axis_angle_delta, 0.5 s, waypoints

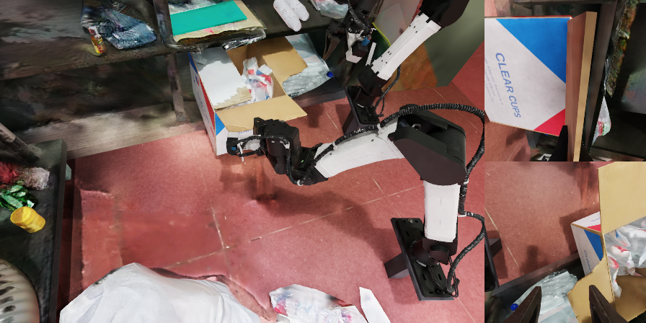R 194 -226 382, 25 15 -96, 97 1 25, 47. L 418 -63 279, 28 -94 -19, 8 -18 98, 3. Camera 502 495 858, -5 -58 -81, -100 2 5

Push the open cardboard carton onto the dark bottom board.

right position: 0.0 0.0 0.0; gripper: 4.7
left position: 1.3 -4.6 -0.2; rotation: -0.77 0.01 0.63 0.3; gripper: 0.0
